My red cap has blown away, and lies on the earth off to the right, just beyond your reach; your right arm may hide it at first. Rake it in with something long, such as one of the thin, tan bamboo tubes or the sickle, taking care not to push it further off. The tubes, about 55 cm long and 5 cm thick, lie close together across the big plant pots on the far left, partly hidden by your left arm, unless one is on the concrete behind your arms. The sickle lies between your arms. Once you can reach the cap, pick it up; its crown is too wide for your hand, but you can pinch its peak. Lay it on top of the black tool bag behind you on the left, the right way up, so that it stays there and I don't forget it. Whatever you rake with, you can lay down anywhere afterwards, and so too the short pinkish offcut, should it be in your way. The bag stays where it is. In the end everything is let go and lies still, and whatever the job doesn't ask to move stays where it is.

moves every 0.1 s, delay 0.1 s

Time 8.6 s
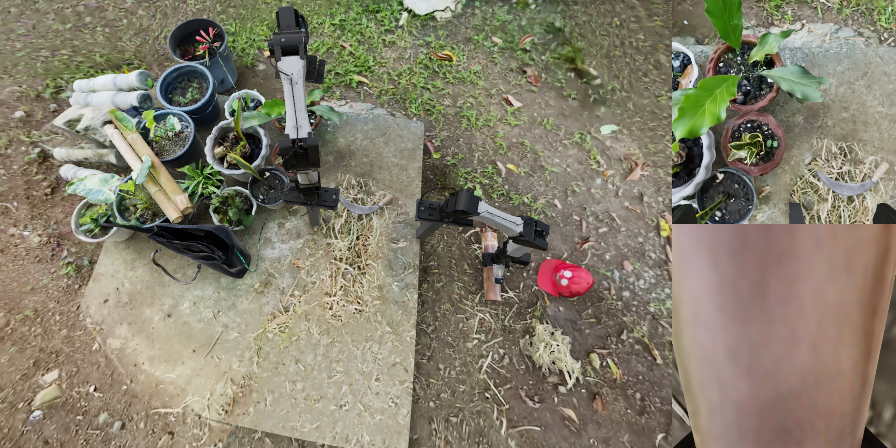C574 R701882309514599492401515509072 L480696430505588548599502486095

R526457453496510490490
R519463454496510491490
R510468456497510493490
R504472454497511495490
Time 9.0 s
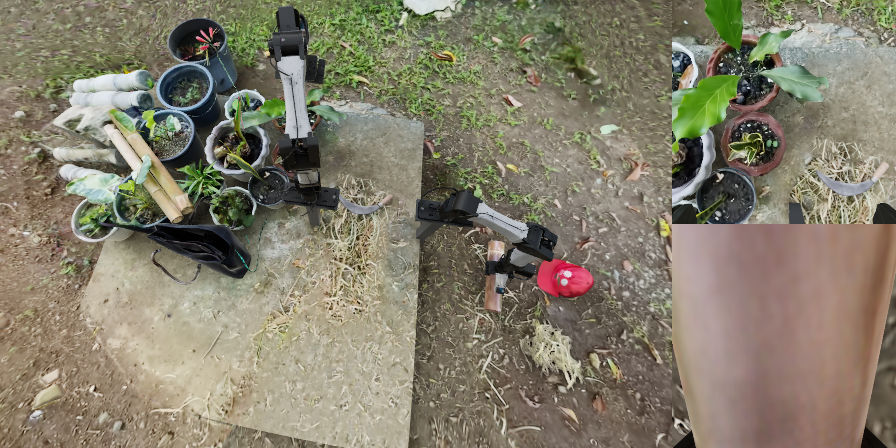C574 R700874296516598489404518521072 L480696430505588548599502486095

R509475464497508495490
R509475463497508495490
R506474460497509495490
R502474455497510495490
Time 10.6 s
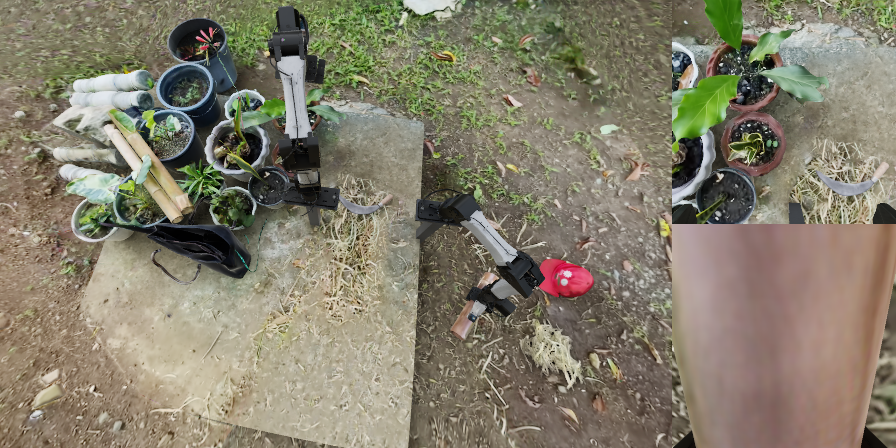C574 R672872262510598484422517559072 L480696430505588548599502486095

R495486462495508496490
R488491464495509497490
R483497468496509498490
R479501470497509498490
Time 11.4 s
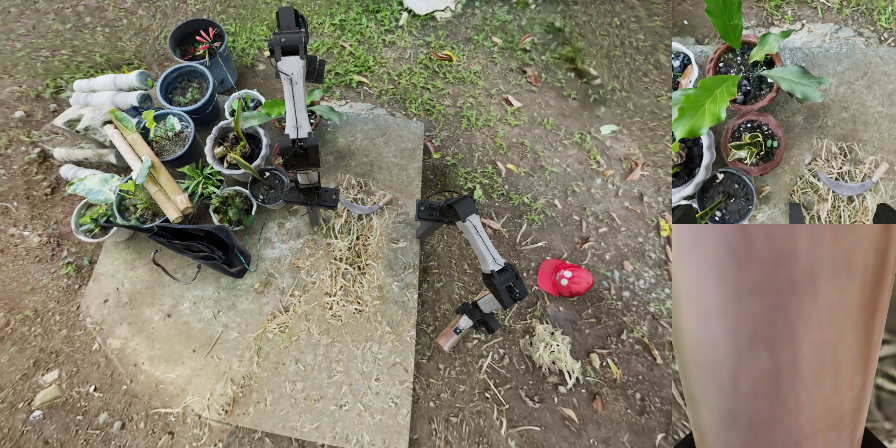C574 R657874244509597477436523574072 L480696430505588548599502486095

R492507492499503500490
R496506491499502500490
R498505489498502499490
R498505491
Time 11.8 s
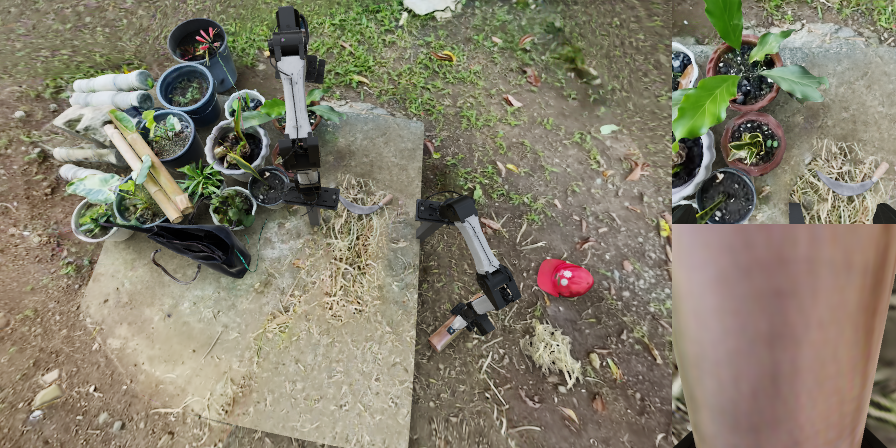C574 R654878243508597478439522576072 L480696430505588548599502486095

R496504492499502500490
R498505493
R500505494
R500506495
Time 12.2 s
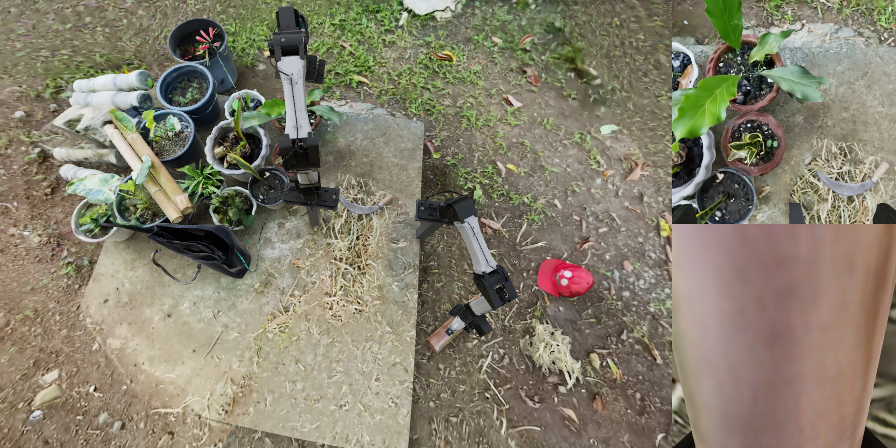C574 R653880242507597478440522577072 L480696430505588548599502486095

R499504496
R499502497
R499501497
R499501497
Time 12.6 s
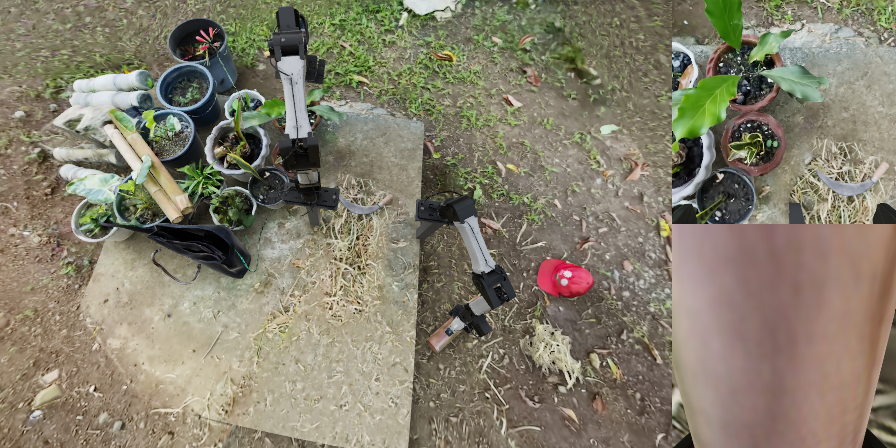C574 R653881241508597477440522577072 L480696430505588548599502486095

R499501497
R499501497
R499501497
R499501497
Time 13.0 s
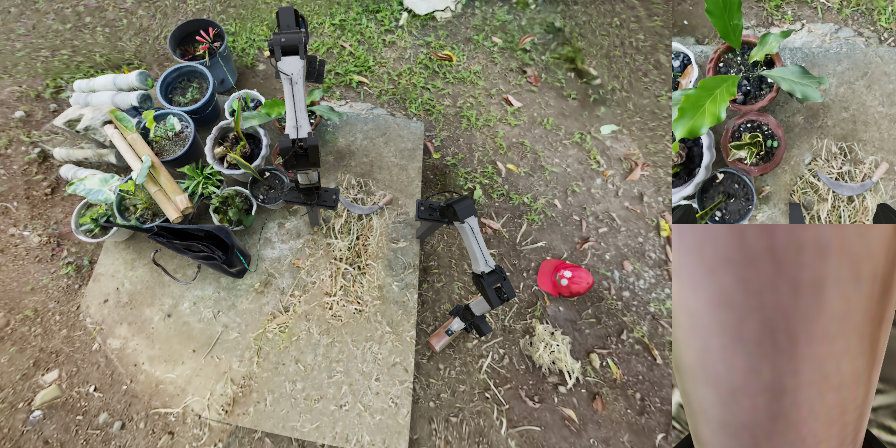C574 R653881241507597478440522577072 L480696430505588548599502486095

R499500497
R499500498498501499524
R500499499498501499524
R500498500498501499522
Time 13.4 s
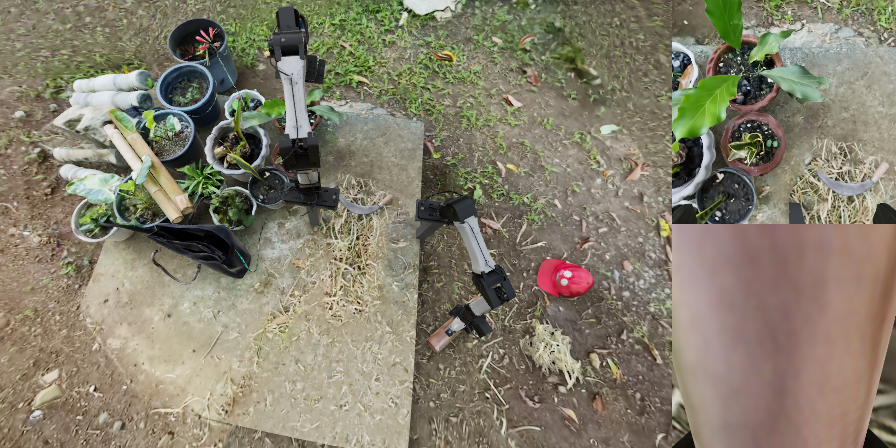C574 R653881240508597477440523577084 L480696430505588548599502486095

R499499505
R500497507
R500494505
R500486506
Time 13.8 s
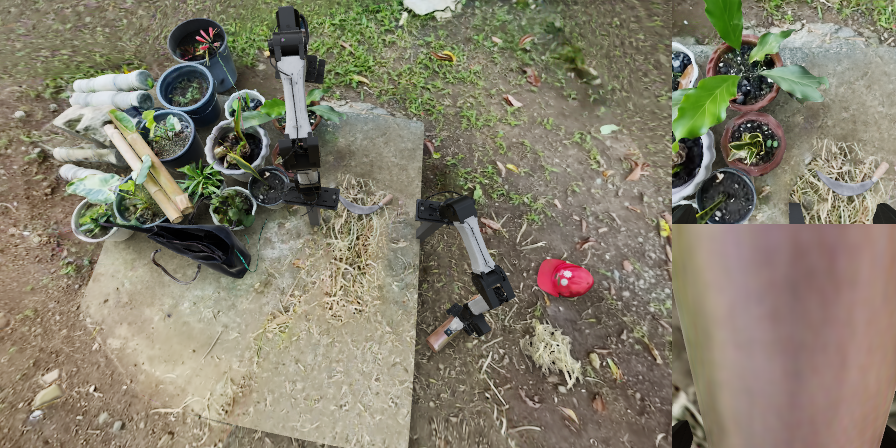C574 R652882241508597475440525576094 L480696430505588548599502486095

R502477503
R505460499
R507448497
R509456493
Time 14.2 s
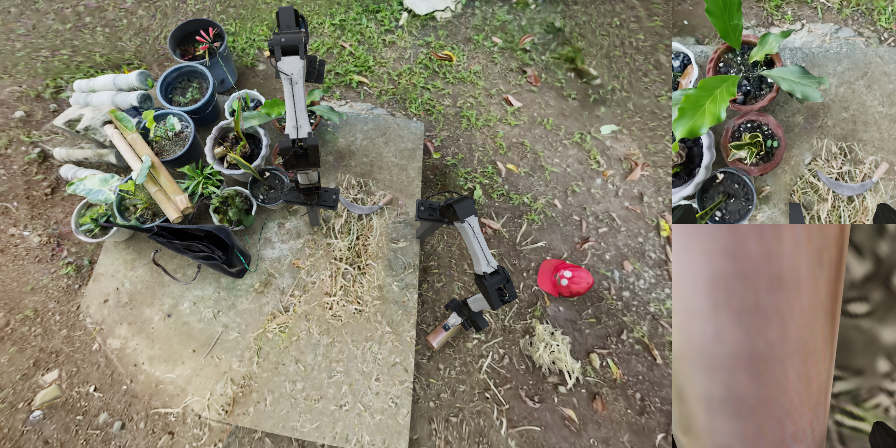C574 R649878247507597479440521577095 L480696430505588548599502486095

R516455491497498498500
R520454495496497498500
R519456503498497499500
R530455502497494498500
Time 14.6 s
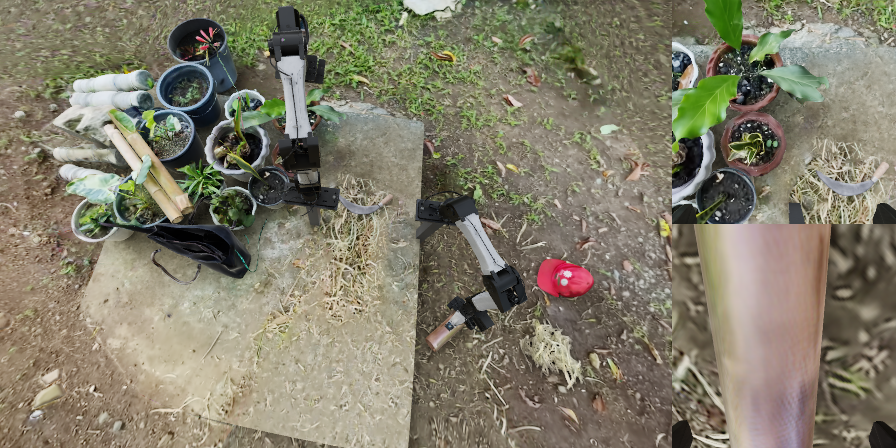C574 R649869248507597478440522577095 L480696430505588548599502486095

R537456499496493496500
R540455503497492496500
R543457505497491496500
R545459506497490495500
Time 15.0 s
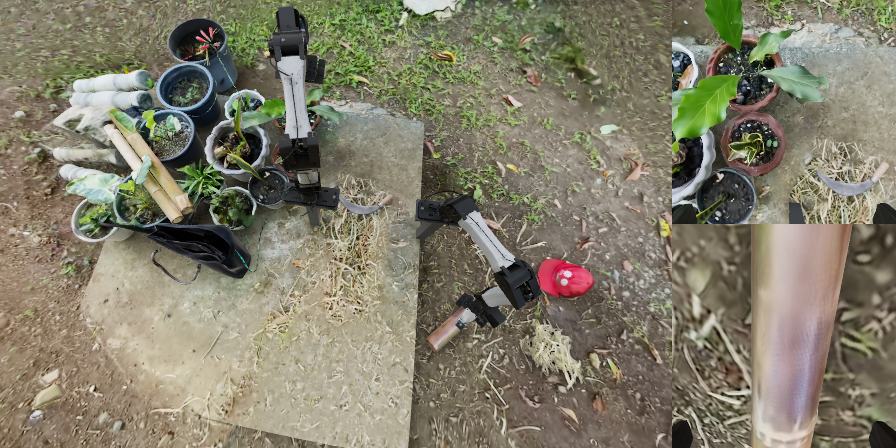C574 R658858251510597477434524571095 L480696430505588548599502486095

R547461508498490495500
R537468507499492496500
R537467507499492496500
R537466510500491496500
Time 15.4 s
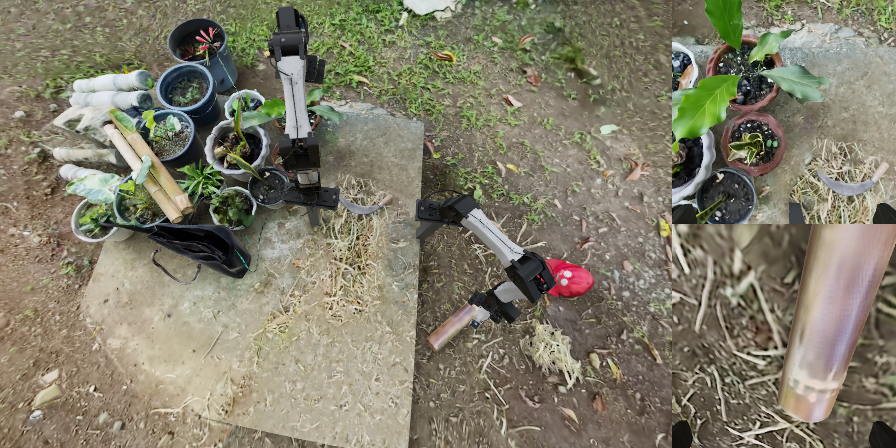C574 R668851253515596475428528564095 L480696430505588548599502486095

R541463513500490496500
R536467511500491497500
R536466513500490497500
R534465517501490497500
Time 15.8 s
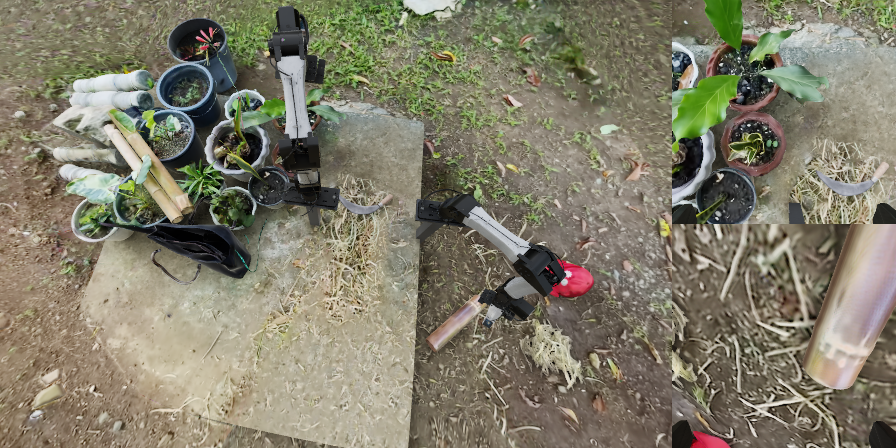C574 R679843255521595475424532557095 L480696430505588548599502486095

R536463521501489497500
R532467517501490497500
R532465519500490497500
R529464522501489497500
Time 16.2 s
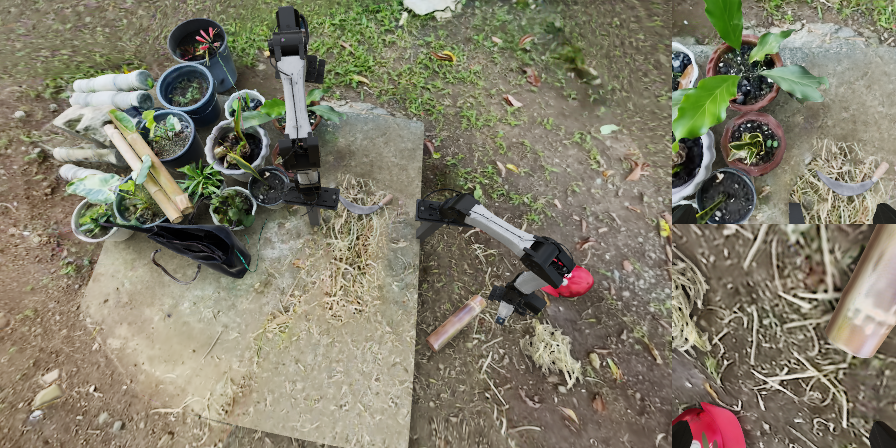C574 R688837260525594476420534550095 L480696430505588548599502486095

R530461527501488498500
R528466523501490498500
R529464524500490497500
R526464527500490497500
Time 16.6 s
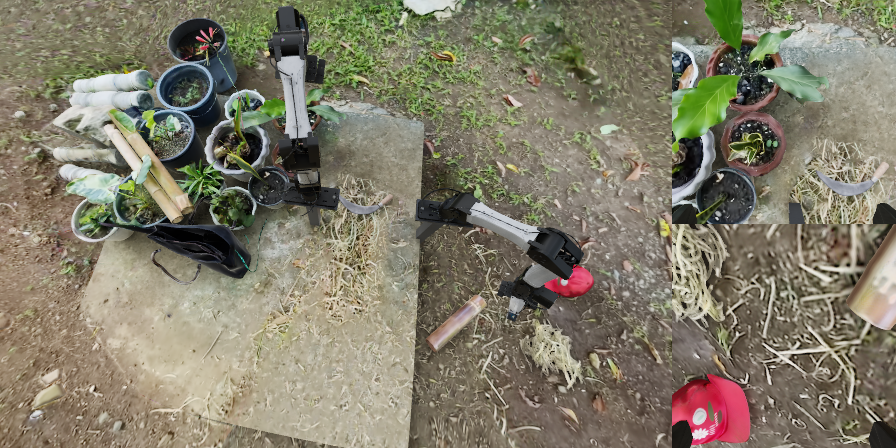C574 R695830265528593478417535543095 L480696430505588548599502486095

R526461532501488497500
R524465526501490497500
R526463526500490497500
R525463527500490497500
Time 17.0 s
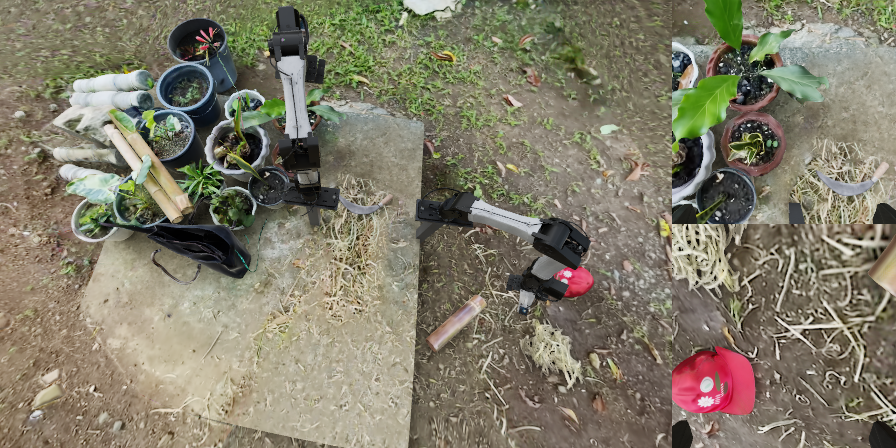C574 R703822272533592480414538535095 L480696430505588548599502486095

R525461533501488498500
R522466528501489498500
R522464529501489497500
R520464530501489498500
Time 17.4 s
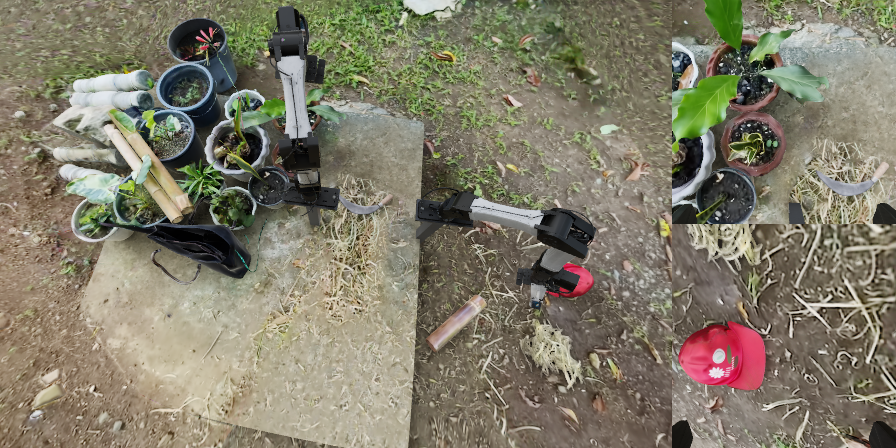C574 R710815279537591483413541527095 L480696430505588548599502486095

R522461535501488498500
R520465531501490498500
R517464532501490497500
R514463533501490497500
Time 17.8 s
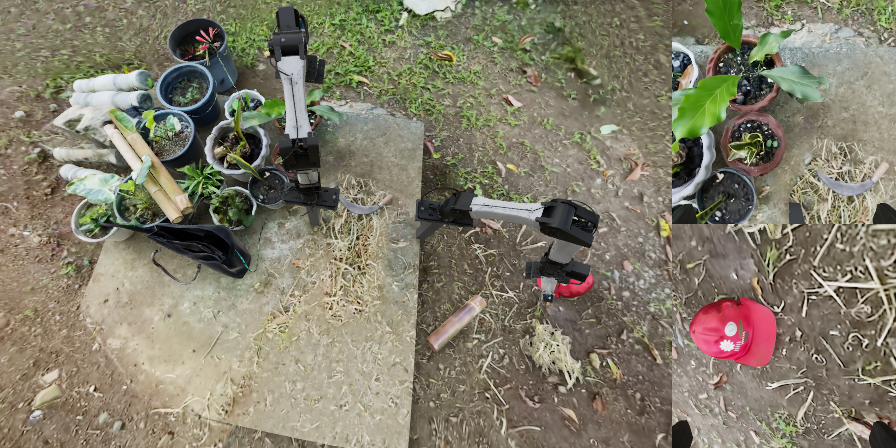C574 R716807286540590486412543519095 L480696430505588548599502486095

R513460537501488497500
R512464532501490497500
R511463535501489497500
R507464537501489498500
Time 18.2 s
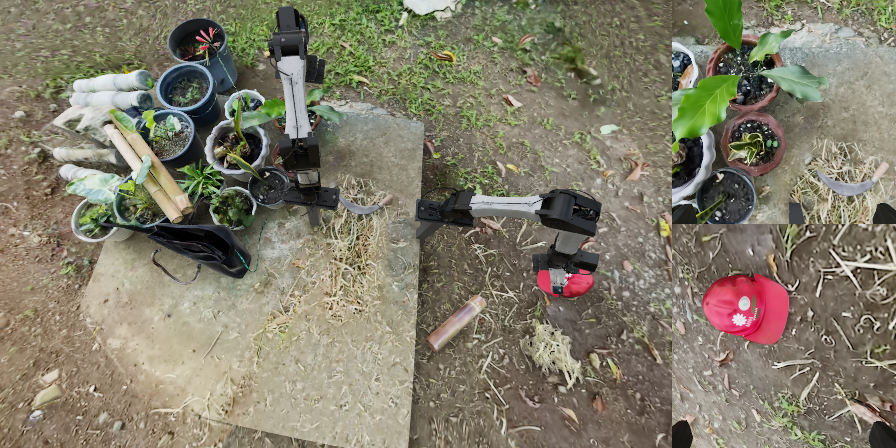C574 R720799294544589489412545512095 L480696430505588548599502486095

R505461542502488498500
R505465536502490498500
R505464536501490497500
R503464537501489498500
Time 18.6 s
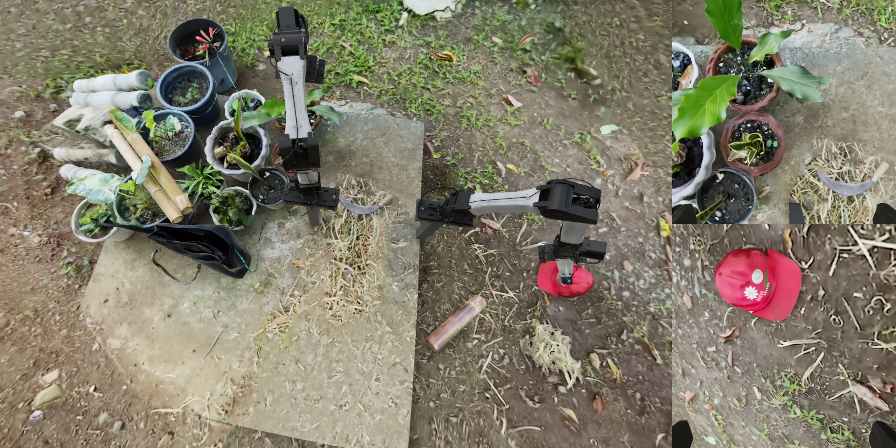C574 R723791303547588493412547504095 L480696430505588548599502486095

R501462543501488498500
R502466537502489498500
R502465537502489497500
R501466537502489498500
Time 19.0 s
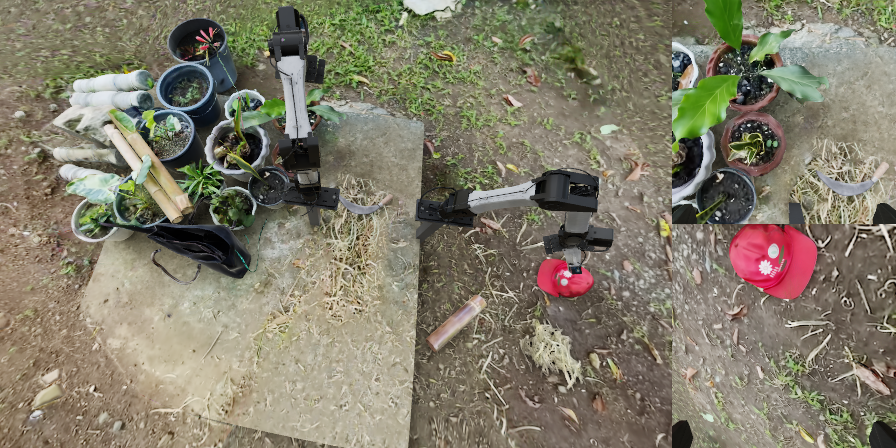C574 R725784312549587497413549497095 L480696430505588548599502486095

R500463542501488498500
R500466538501490498500
R501464538501490497500 L495501505500499501500
R500464537501490498500 L489501509501498502500
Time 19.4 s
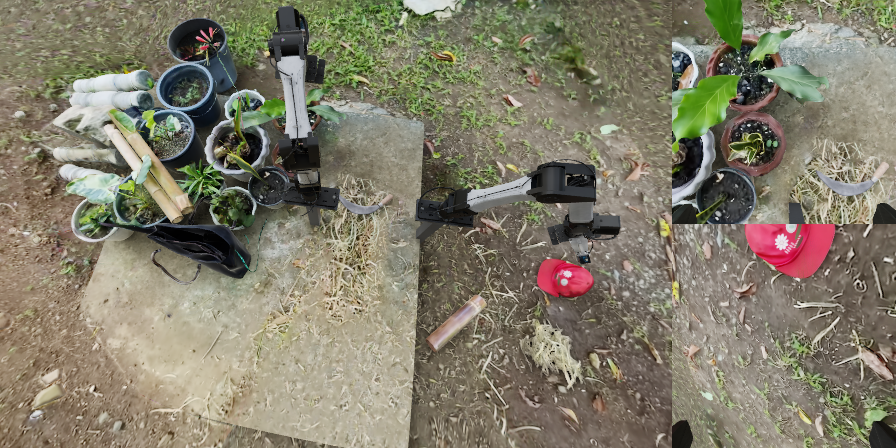C574 R727776321551586502415551489095 L480696430505588548599502486095

R501461541502488498500 L484502513501497502500
R502463536502490497500 L485502513502497502500
R504459536501489496500 L481501516502497503500
R503458536501489496500 L477501519503497504500
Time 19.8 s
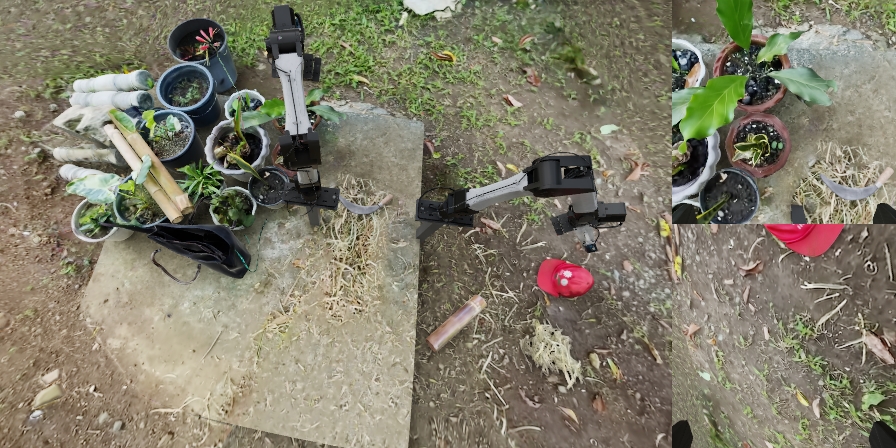C574 R727771330551586506416551483095 L477698432503588548599502489095

R503454541501488496500 L471503523503496505500
R502459535501490495500 L476501520503498505500
R498458535502489495500 L473499521504497505500
R494459536502489496500 L467499522505497506500
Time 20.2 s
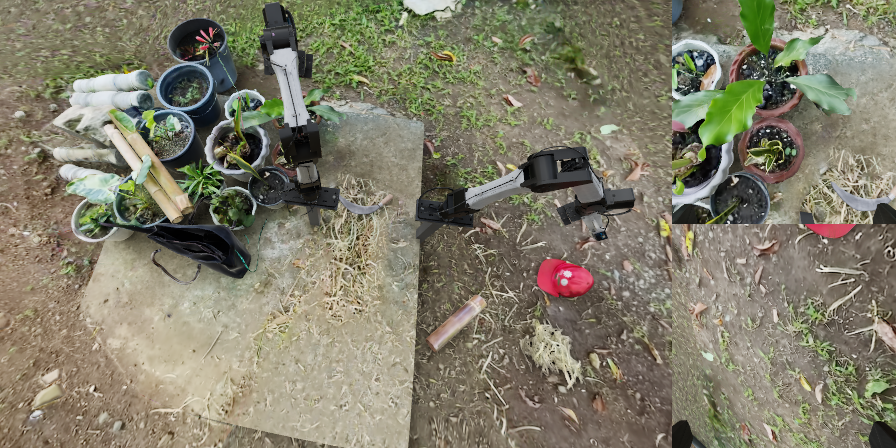C574 R730763339553584511419554476095 L470700437498588548600505494095

R492455540502488496500 L460499526505495507500
R494459535501489496500 L468498522505497506500
R490458535502489495500 L467498521505497507500
R486458535502489496500 L464498520505497507500
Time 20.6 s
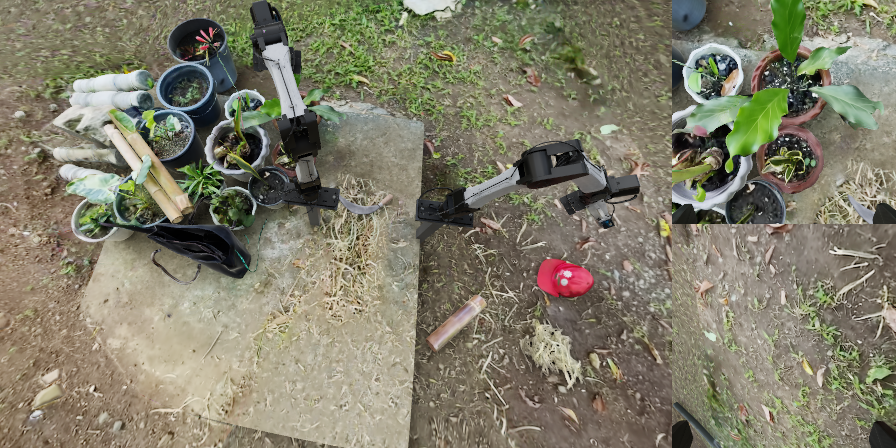C574 R729754349553583517423556469095 L459702442492586550600510500095

R482456539502488496500 L457500521504495508500
R484461533502489496500 L465500519503496506500
R484460533502489496500 L465500517504497507500
R482459533502489496500 L462499515504496507500
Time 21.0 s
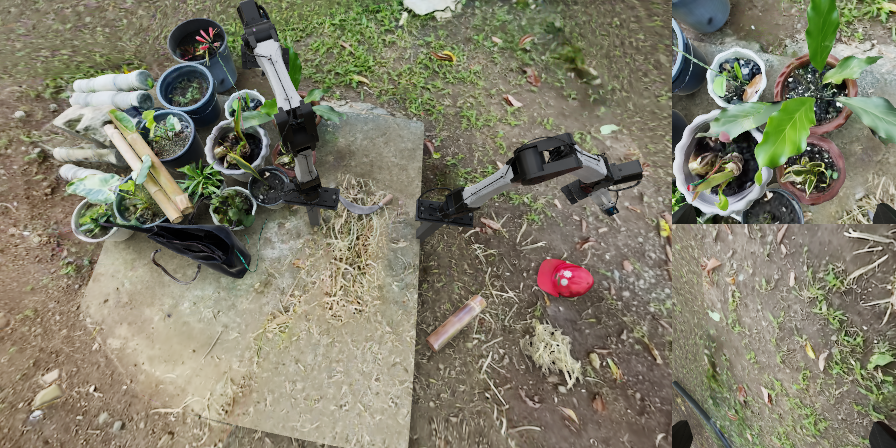C574 R726746358553582522427558464095 L448704447485585550599514505095

R479456538503487496500 L454499515504495508500
R482459533502489495500 L462500514503496507500
R481458533503489495500 L462501513503497507500
R480459533503489496500 L461500511503497507500
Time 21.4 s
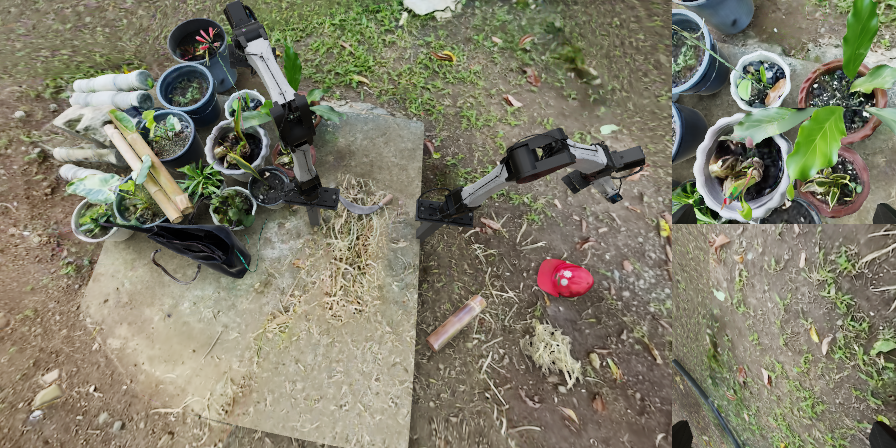C574 R722739366553580527431560458095 L437706449478584550598519511095

R477457537503487496500 L453501510503495508500
R480461532503489496500 L461500509503496507500
R478460532502489496500 L461501508503497507500
R477460532502489496500 L460501506503497507500
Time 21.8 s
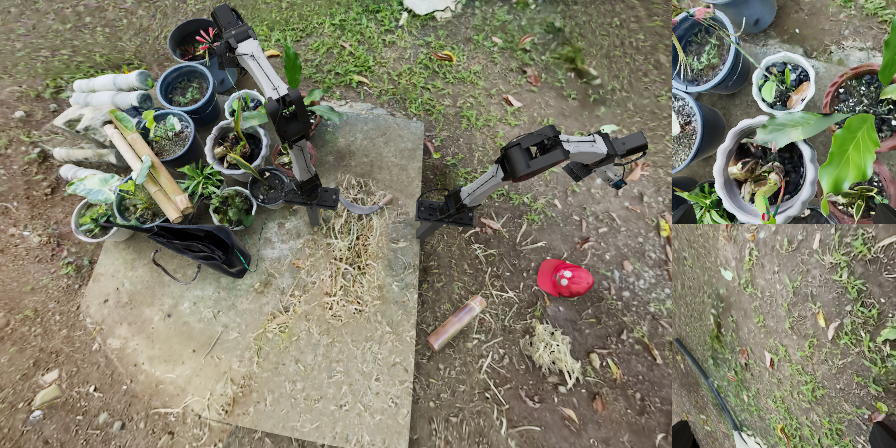C574 R718731375552579533437562453095 L425708451472582549596523517095

R475456537503487496500 L453503505502495508500
R478461530503489496500 L461502505502496507500
R476460529503489496500 L461503504502497507500
R474461530502489496500 L459503503502497508500
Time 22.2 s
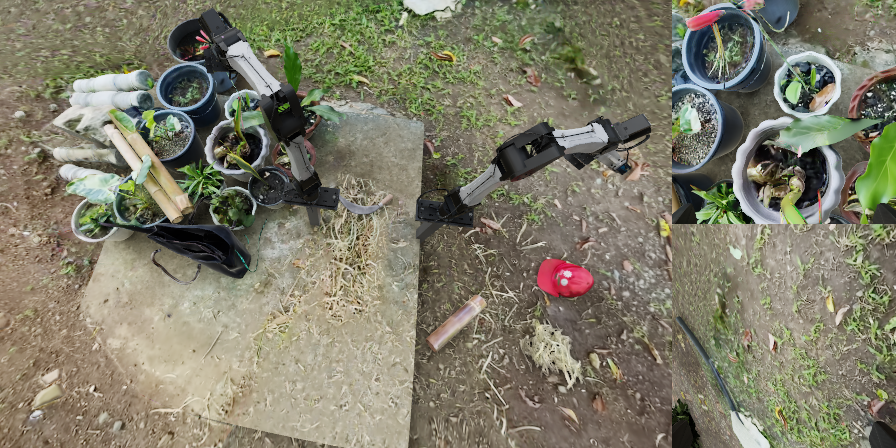C574 R715723384551577538442563448095 L414711450465581548594527522095

R471457535503487496500 L453506501501495508500
R475461529503489496500 L461506501501496507500
R472461525503489496500 L461507500501496507500
R468461524503488496500 L460507498501497507500
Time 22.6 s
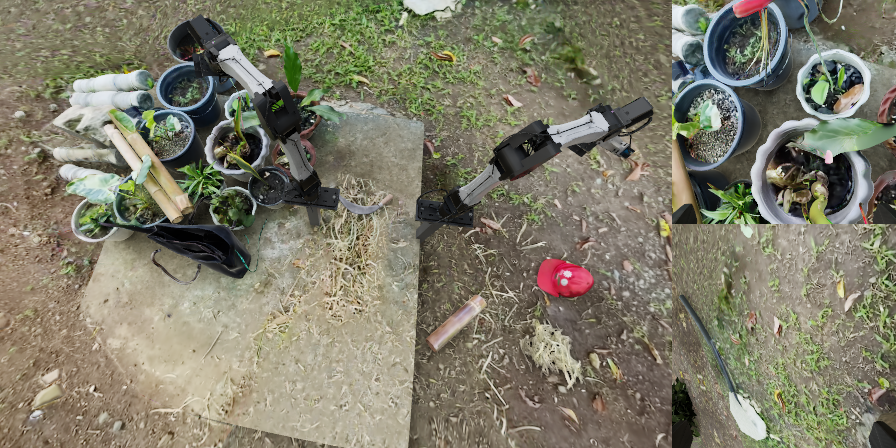C574 R711715393549576544449565444095 L402715449459579545591532526095

R463458528503487496500 L455511495501496508500
R468462524504488496500 L463512496500496506500
R465461521504488496500 L464514494500496506500
R462463519504488496500 L464518493499497506500
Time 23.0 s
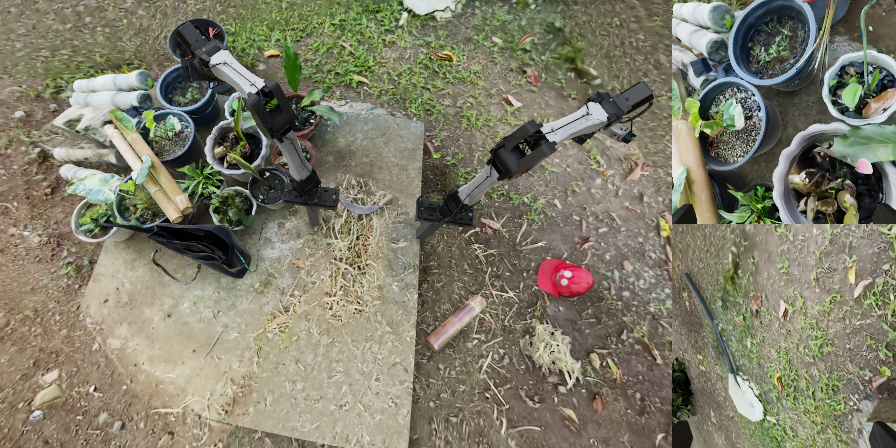C574 R705708400546574549455567441095 L391717447453577544588536531095

R456460523504486496500 L459523489499496506500
R462463519504488496500 L466522490498496504500
R461462517504488496500 L467522488498496504500
R460464516504488497500 L467520488499496505500
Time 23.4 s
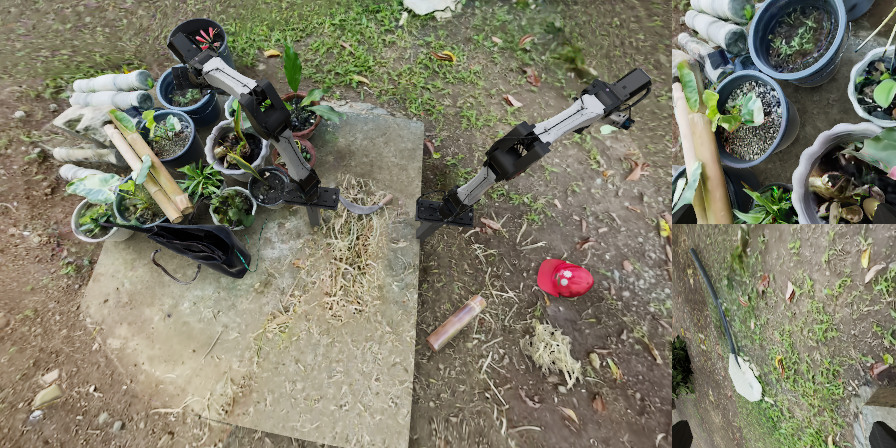C574 R697701406543572555463569438095 L381723443448575540585540535095

R454462520504486497500 L462522484499496506500
R460465516504488497500 L467521486499496504500
R459464514504488496500 L468522485498496504500
R457465513504488497500 L468521484498496505500
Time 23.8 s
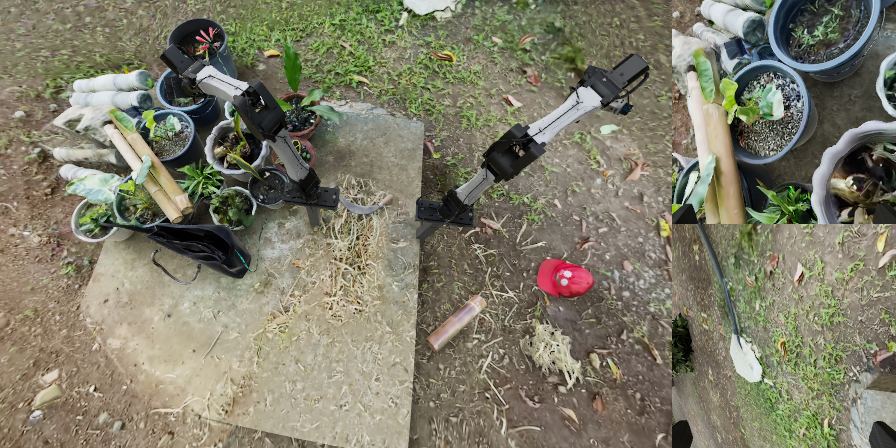C574 R689694412539570560469571436095 L373727438444574537582543538095

R453462516504486497500 L465524480498496506500
R459466513504488497500 L470522482498496505500
R457467509504488497500 L471523480497496504500
R455470507504487497500 L470522480497496505500
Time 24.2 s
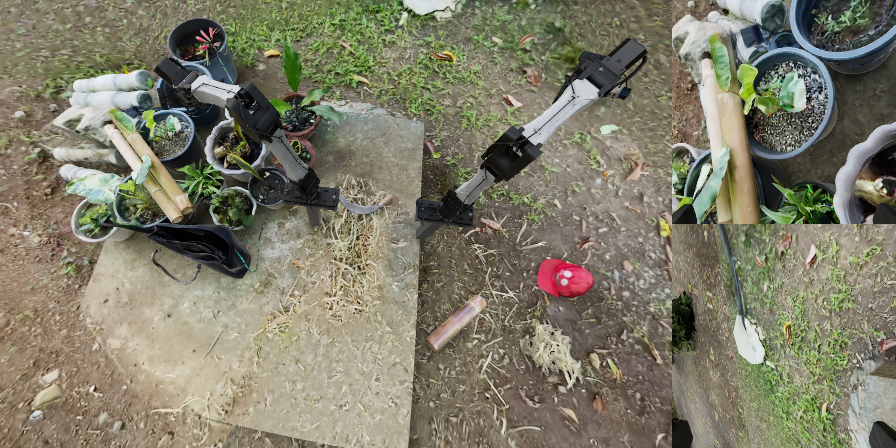C574 R680686418534568565478573435095 L363733431439572533578547542095

R449466509504485497500 L468524476497496505500
R456468506505487497500 L473522479498496504500
R454467502505487497500 L474523476497496504500
R451470499505487498500 L474523476497496505500
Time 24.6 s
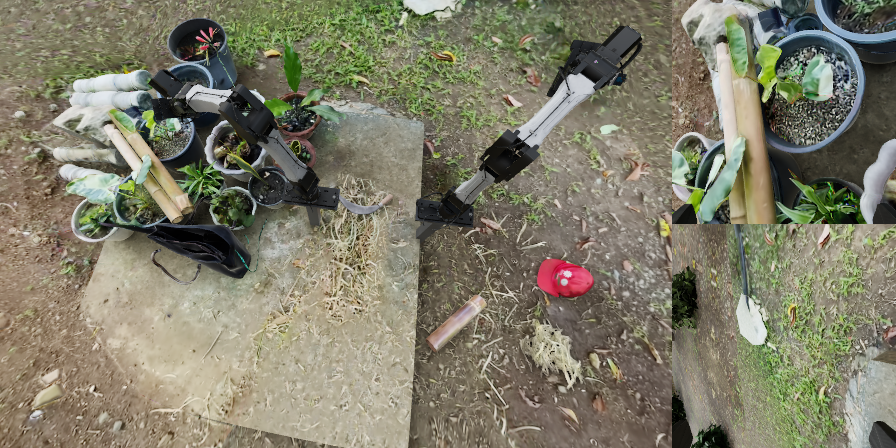C574 R671680422528566570486575435095 L355739424435571528574551544095

R445468500505485498500 L472525472497495505500
R453471498505487498500 L477522477498496504500
R453471496505487497500 L477523474497496504500
R451472495505486497500 L477522473497496504500
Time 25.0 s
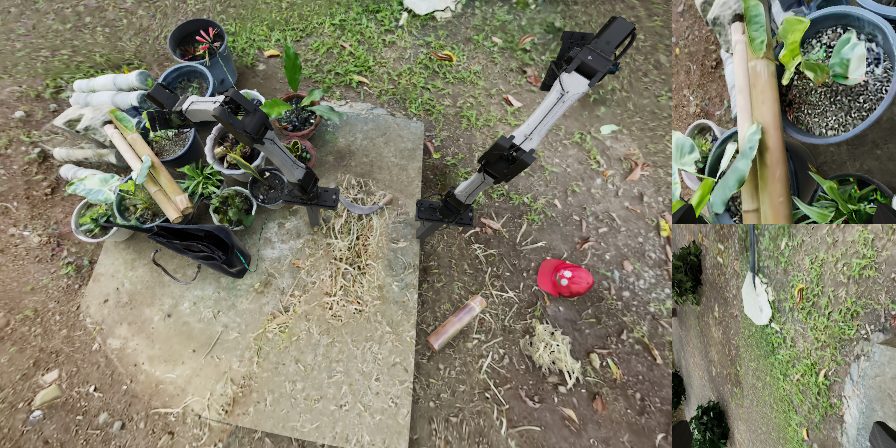C574 R660673424521564574493576436095 L349744416431569523570554547095

R445470496505484498500 L475524469497495505500
R453473495505487498500 L480522474497496504500
R454473493505488498500 L483522475497496503500
R456477492504488498500 L484519479497497503500
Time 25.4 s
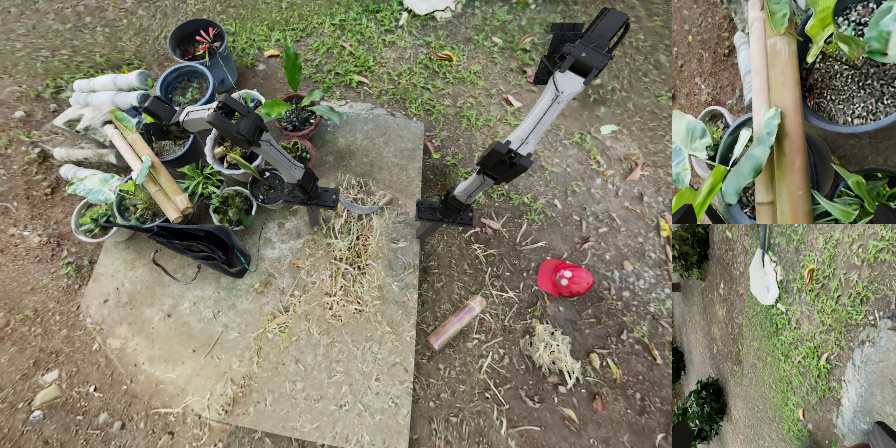C574 R649667425514561578502578438095 L343750407428567518566557549095

R457477493504488498500 L485518480498497503500
R462478492504489498500 L487518480498497503500
R469483491503491499500 L490517483498497502500
R473486492503492499500 L491515486498498502500
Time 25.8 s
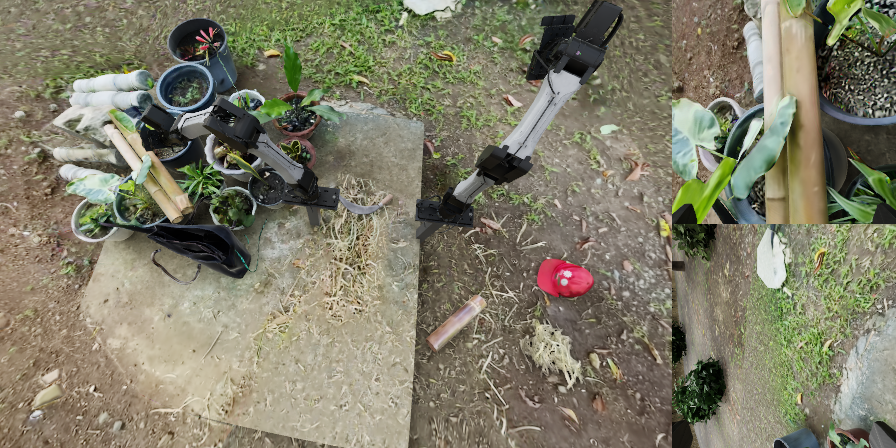C574 R640662426508559580508580440095 L339753401426566515563560550095

R475488493502493500500 L492513489
R475488493502493500500 L493514489
R477488493503494499500 L494515489498498500500
R480492495502494500500 L495515489
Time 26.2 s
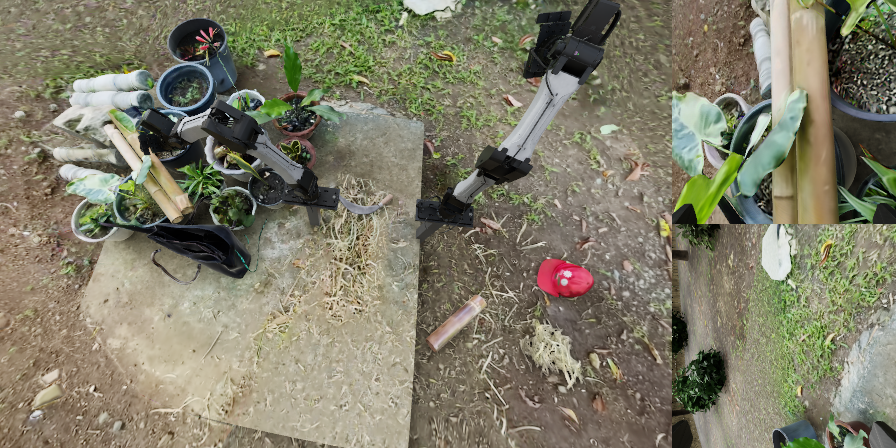C574 R636660425505558581511580442095 L337754399425564513561561550095

R481493495501494500500 L496515490
R481492494502495500500 L495514489499498501500
R483492495502495500500 L495512490
R486495495501496500500 L497512493
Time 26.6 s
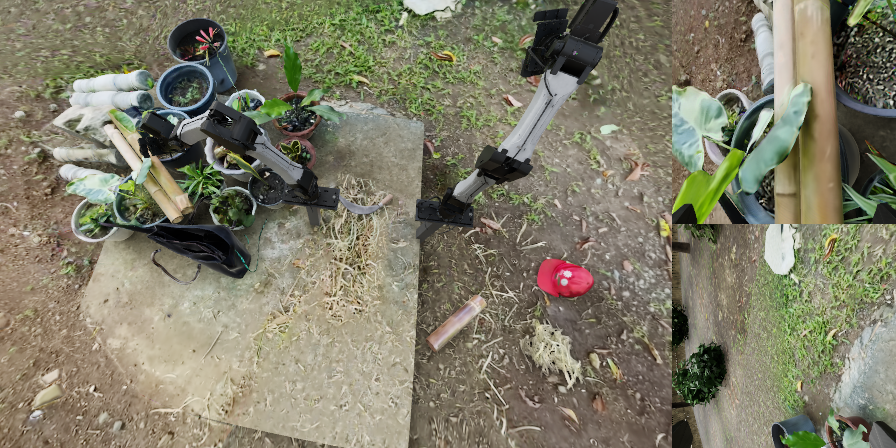C574 R633658425503557582513581443095 L336755397424564512560562550095

R489495494501497500500 L498511495
R489495494501497500500 L498511497
R490496495501497500500 L499511497
R490496495501497500500 L499511497
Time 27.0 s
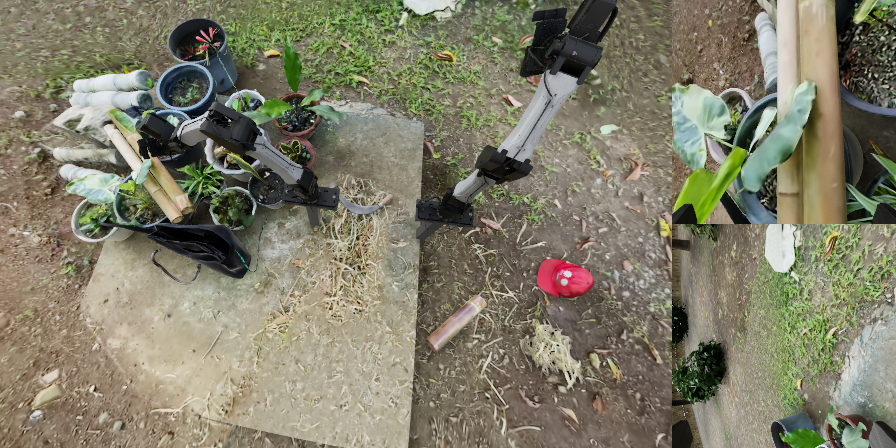C574 R632658425502557582514581443095 L336755396424563511559562551095

R492496496 L500510496
R493495496 L499506497
R495495496 L499502498
R496495496 L499499499
